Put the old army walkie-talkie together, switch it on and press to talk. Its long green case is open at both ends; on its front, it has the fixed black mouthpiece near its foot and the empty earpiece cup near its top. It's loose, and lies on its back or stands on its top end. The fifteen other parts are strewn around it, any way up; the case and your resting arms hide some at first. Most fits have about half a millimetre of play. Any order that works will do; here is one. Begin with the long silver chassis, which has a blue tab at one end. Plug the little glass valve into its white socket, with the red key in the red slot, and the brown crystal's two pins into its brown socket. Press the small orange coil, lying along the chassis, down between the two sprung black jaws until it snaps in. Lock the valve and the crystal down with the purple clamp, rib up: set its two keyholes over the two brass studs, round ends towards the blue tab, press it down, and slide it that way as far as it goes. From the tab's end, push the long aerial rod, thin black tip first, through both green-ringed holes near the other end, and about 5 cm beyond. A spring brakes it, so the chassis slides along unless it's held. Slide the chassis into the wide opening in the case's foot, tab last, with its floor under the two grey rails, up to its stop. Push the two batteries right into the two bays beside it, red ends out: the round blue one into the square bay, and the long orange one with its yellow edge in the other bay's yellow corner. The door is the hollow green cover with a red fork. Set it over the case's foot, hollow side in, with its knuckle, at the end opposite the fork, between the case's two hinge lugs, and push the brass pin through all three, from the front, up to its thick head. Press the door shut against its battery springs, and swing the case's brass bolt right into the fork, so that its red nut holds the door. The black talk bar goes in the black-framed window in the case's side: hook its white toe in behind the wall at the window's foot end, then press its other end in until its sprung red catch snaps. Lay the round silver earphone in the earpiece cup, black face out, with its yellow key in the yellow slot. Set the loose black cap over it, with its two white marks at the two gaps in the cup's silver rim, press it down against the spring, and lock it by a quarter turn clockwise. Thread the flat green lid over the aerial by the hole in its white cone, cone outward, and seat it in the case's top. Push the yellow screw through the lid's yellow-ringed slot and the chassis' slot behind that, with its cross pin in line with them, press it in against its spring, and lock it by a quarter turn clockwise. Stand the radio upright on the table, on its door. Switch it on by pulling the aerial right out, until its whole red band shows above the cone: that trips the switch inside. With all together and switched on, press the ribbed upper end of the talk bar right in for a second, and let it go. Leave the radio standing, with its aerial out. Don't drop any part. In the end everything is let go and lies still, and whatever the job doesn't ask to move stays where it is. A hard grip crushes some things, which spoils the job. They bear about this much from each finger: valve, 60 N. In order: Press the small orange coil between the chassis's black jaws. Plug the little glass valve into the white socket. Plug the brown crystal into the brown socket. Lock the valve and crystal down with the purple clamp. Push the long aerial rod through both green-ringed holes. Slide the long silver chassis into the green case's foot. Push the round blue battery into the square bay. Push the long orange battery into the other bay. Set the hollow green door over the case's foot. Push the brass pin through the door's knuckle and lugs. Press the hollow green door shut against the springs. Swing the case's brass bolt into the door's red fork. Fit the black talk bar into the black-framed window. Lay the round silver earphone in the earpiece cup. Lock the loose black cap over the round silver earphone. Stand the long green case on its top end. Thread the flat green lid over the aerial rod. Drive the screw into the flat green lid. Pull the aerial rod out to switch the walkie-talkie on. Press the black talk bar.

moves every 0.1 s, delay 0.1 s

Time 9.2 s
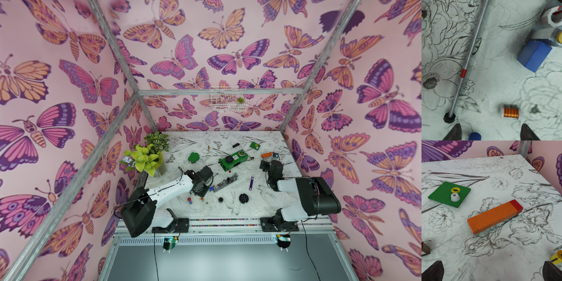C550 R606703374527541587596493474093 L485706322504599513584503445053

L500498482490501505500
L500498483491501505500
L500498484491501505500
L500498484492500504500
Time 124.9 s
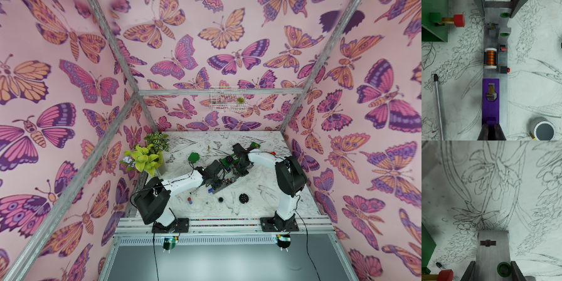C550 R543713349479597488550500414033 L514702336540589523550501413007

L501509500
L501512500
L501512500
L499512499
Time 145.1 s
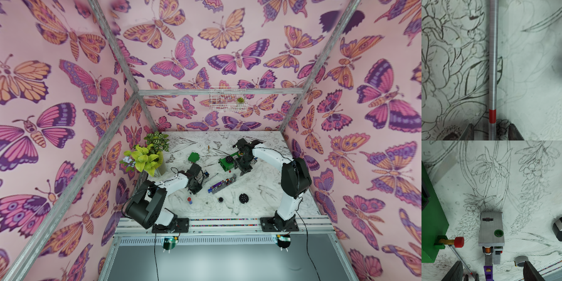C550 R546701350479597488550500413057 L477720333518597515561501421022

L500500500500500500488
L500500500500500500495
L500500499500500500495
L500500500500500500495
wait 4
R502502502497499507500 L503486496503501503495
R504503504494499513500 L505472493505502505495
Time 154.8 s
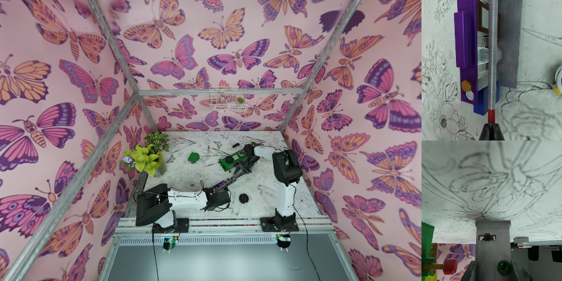C550 R543712350441572464553501415032 L499711321497584554546549426005

L504499503
L505499504
L506499504
L506500505501501499495
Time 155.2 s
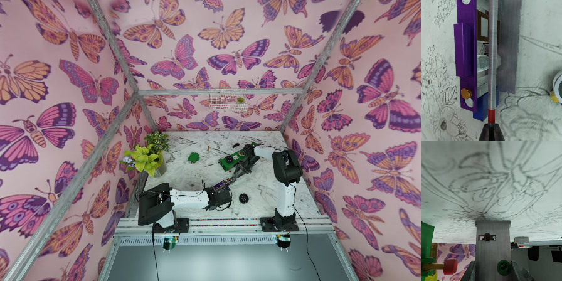C550 R543712350441572464553501415032 L500711322497584554546549426005

L506500505
L507499506
L509499506
L511499507
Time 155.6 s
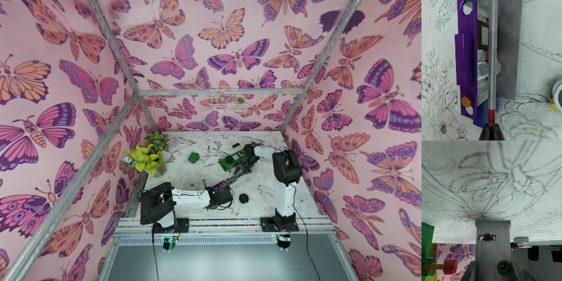C550 R543712350441572464553501415032 L502711323497584554546549426005

L511499507
L511499507
L510499507
L508499506
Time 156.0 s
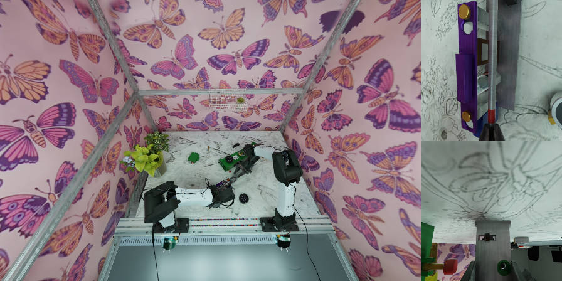C550 R543712350441572464553501415032 L505711324497584554546549426005

L508499506
L509499506
L508499506
L506499504
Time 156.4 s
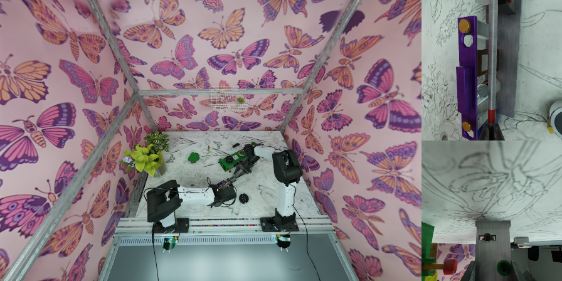C550 R543712350441572464553501415032 L507711325497584554546549426005

L504500503
L503500503
L503499503
L503500503
L503500502
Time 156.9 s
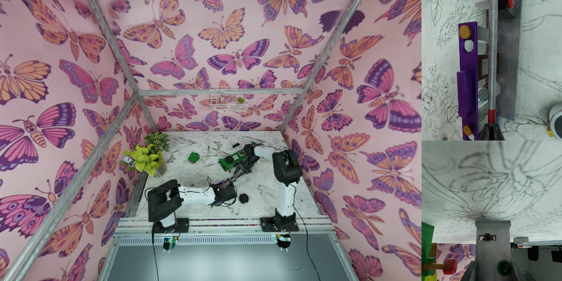C550 R543712350441572464553501415032 L507711326497584554545549426005

L503500502
L502499501
hold
hold
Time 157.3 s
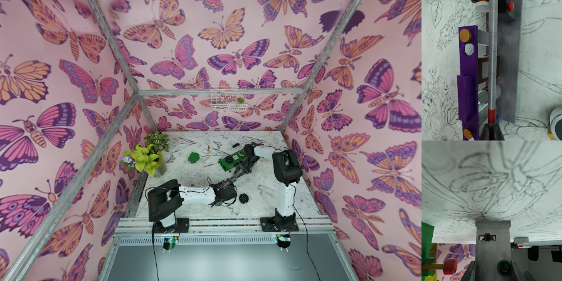C550 R543712350441572464553501415032 L507711326497584554545549426005

hold
L505499503500500500508
L510499506
L513499508
L513500508
L512500507
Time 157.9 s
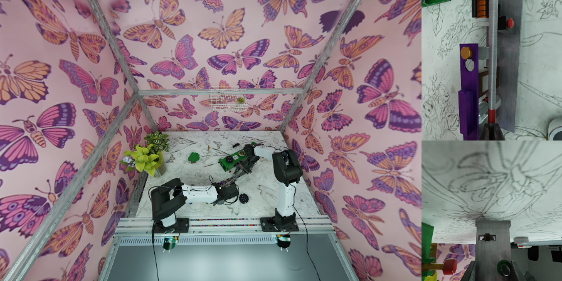C550 R543712349441572464553501415032 L511711328497584554545549426006

L511500507
L508500505
L506500504
L506500504
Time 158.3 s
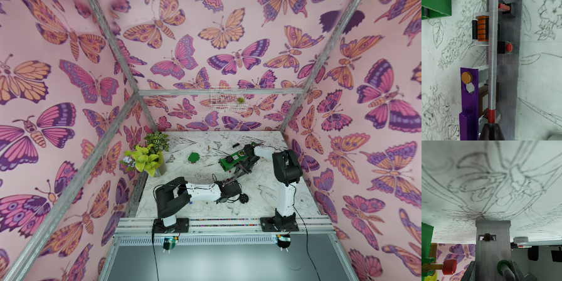C550 R543712349441572464553501415032 L514711330498584554545549426006

L506500504
L506500504
L506500504
L505500503
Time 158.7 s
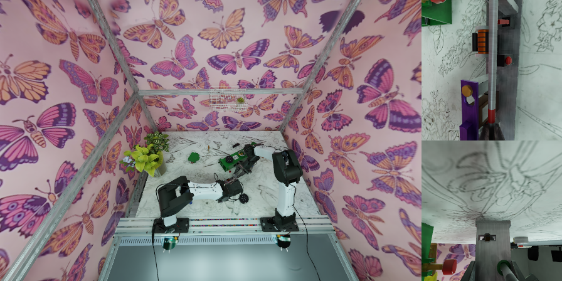C550 R543712349441572464553501415032 L516711332498584554545549426006

L502500502
hold
hold
hold
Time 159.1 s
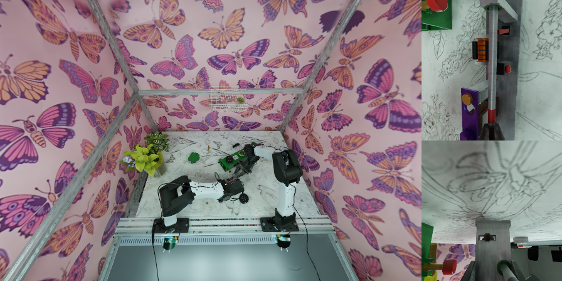C550 R543712349441572464553501415032 L517711332498584554546549426006

R501500501500500500526 L499500500500500500514
R503500501500501500526 L500500500500500500507
R503500501500501500523
R502500501
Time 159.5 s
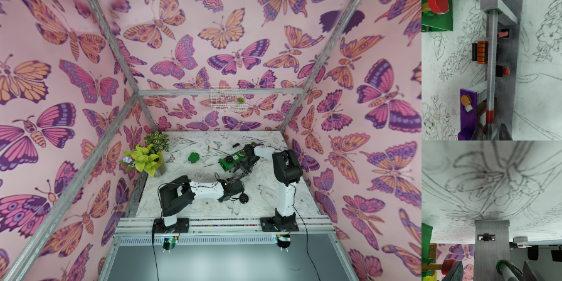C550 R543712349441572464553500415057 L518711333499584555546549426015

R501500502 L498501499
R501500502 L498501499
R509491507 L501489492
R517482511 L503476485499500500500
R522474516 L497470483497500496525
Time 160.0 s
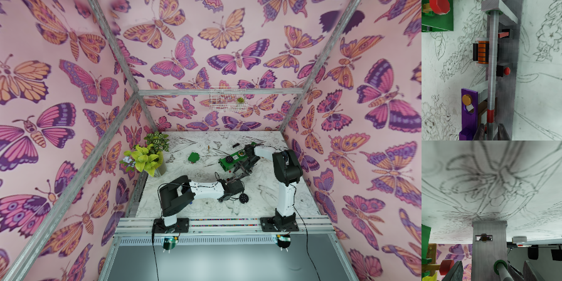C550 R544712349441572463552499415057 L518710332498584554546549426013

R524469517 L489468483495501492525
R516479509 L477473484492501488514
R510489501500497499500 L469483483489502486500
R504497497499497498500 L464496484487503486500
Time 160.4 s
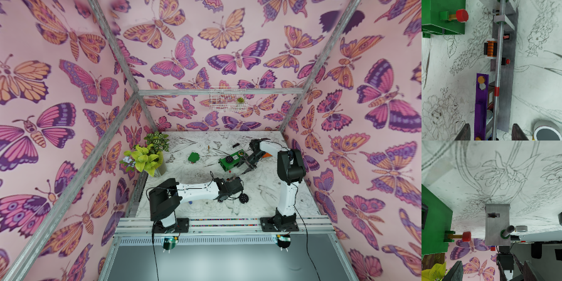C550 R550704354439571465550501414057 L514699329508586551551541424037

R503499499500498498500 L466503485486505483500
R501500502 L473507485486507481500
R501500503 L480508486488508481500
R501500503 L490506486490508483500
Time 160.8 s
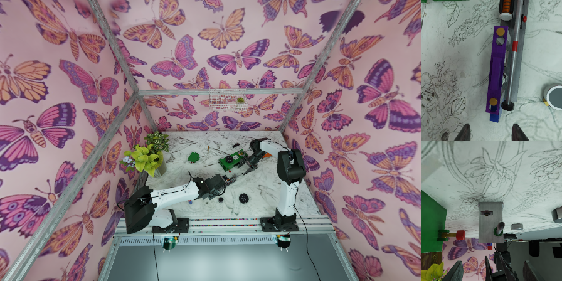C550 R551703354440572464551500414057 L499701327520589540556523421037

R501501502 L496506487492508485500
L498505489493508487500
L499505490494507488500
L500503491496506490500
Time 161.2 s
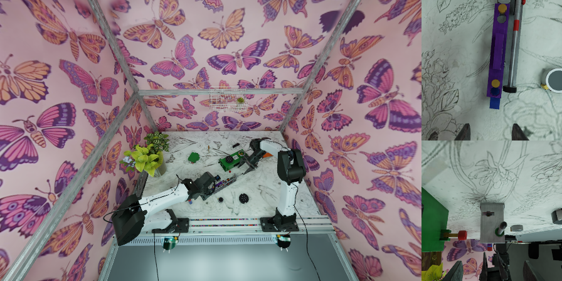C550 R551704354441572464552500415057 L495703325530589534556512418037

L501503491497506490500
L500502492497506491500
L499503493497505491500
L500502493497505492500
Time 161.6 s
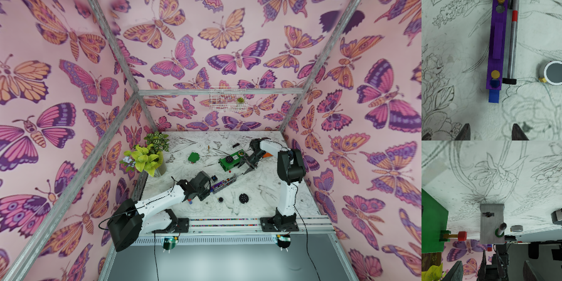C550 R551704354441573464552500415057 L493705324536588530556506417037

L502501493498505493500
L505500494499505494500
L506499494500504495500
L505499495500503496500
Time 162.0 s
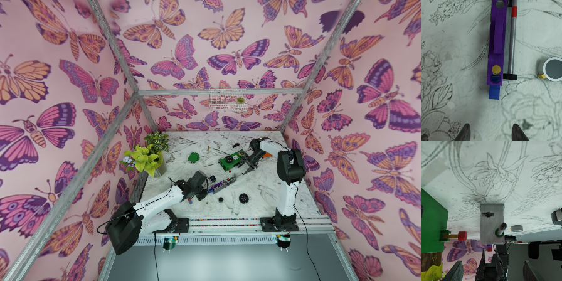C550 R551704354441573464552500415057 L492705324538588528555503416037

L504499495500503496500
L504499495500503496500
L504499496500503497500
L503500497
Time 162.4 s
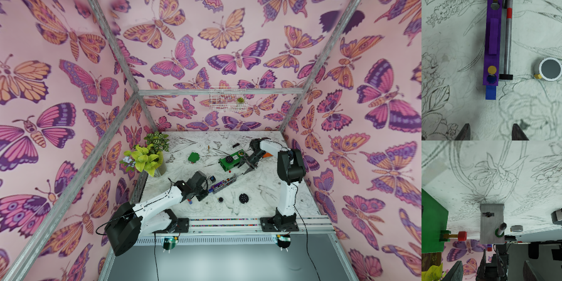C550 R551704354441573464552500415057 L493705323541587528553502415037

L502500499
hold
hold
hold
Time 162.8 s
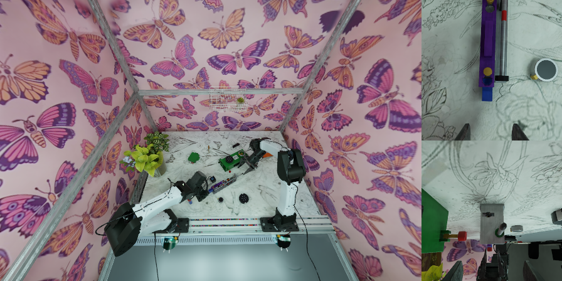C550 R551704354441573464552500415057 L493705323542587527552501415037

hold
L503509504
L506515507
L507517507499501501500
L507516508
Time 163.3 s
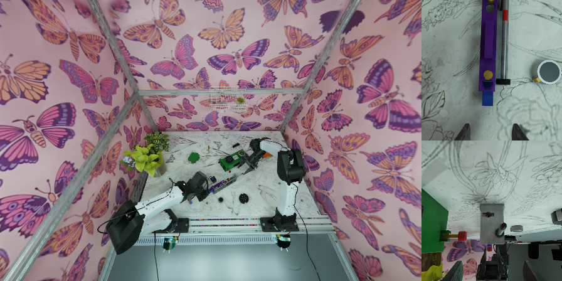C550 R551704354441573464552500415057 L494709324541587526552501415037

L508512508
L507511508
L506510506
L505509505
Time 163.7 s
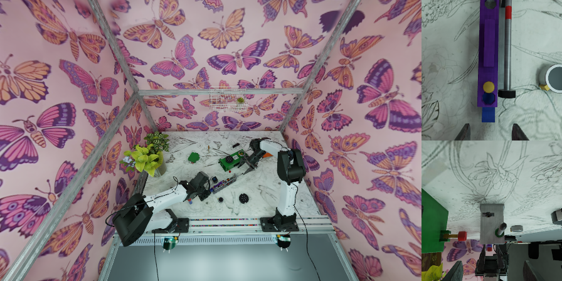C550 R551704354441573464552500415057 L496712325542587526551501414037

L505509504
L505510503
L504510503
L504509503
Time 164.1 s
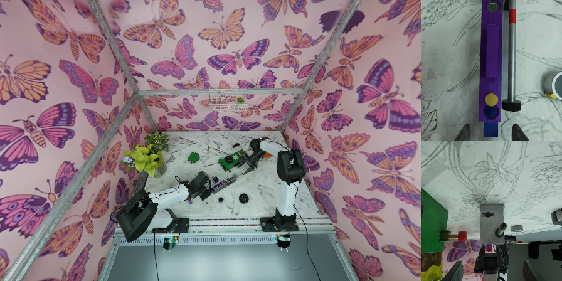C550 R551704354441573464552500415057 L498714327542587527551501414037

L502507501
L501505500
L501504499
L500504499
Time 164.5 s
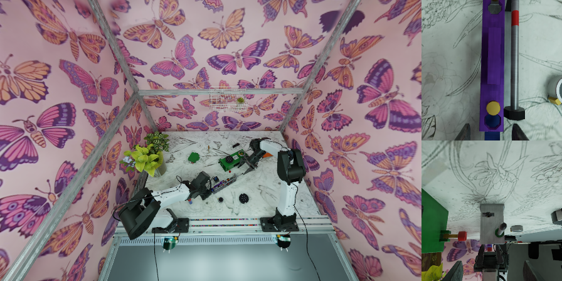C550 R551704354441573464552500415057 L498715327543586527551501414037

L500504499
L499504499
L499504499
L499503500
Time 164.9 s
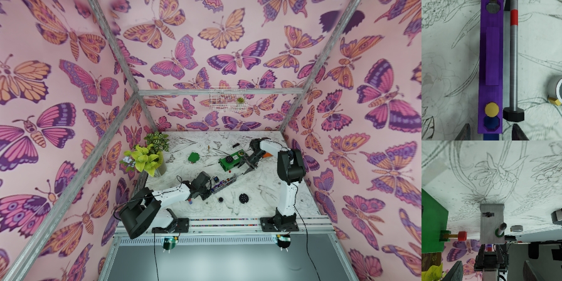C550 R551704354441573464552500415057 L498715327543587526551501414037

hold
hold
hold
hold
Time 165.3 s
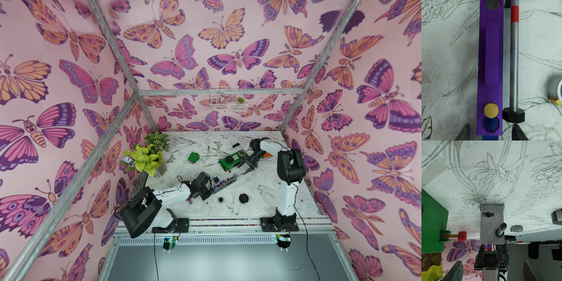C550 R551704354441573464552500415057 L498716327542587526551501414037

L499500501501500500462
L499500501501500500462
L499500501501500500484
L499500501500500500489
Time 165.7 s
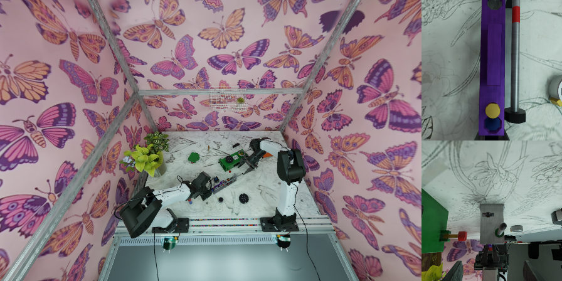C550 R551704354441573464552500415057 L498716327542587526551501414012

L499500501500500500489
L499500501500500500489
R504482502502499501500 L499489500
R507463504503497501500 L498478500
R507459502506493501500 L496469500500501500490
R507463496509490501500 L497462503
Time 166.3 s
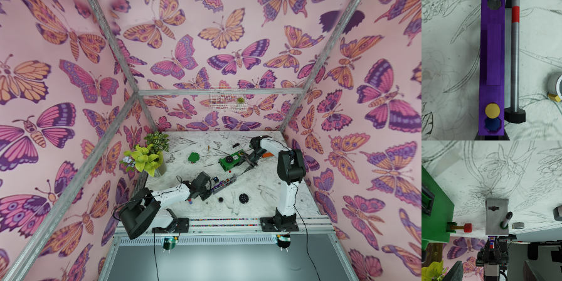C550 R551697358440573467554506416057 L496714326540588525551501414012

R506478488511487501500 L499457507502503497490
R505485487515484500500 L502454510503504495490
R503490490520482501500 L503452510504504494490
R502495490522481501500 L505452508504505493490
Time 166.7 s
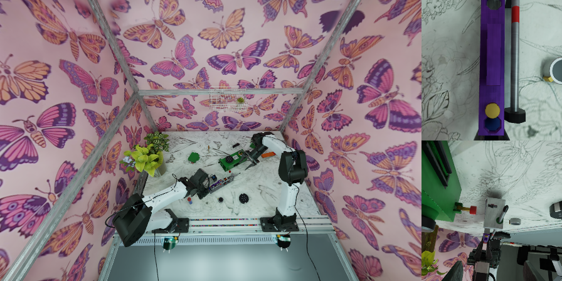C550 R552693357442575469562516423057 L493707326537590523552501414012

R500499492523480501500 L497459506504505496490
R499500495524479501500 L489466505505504499490
R499500497525479501500 L482472505505504502490
R499500498526479501500 L479474505505503503490
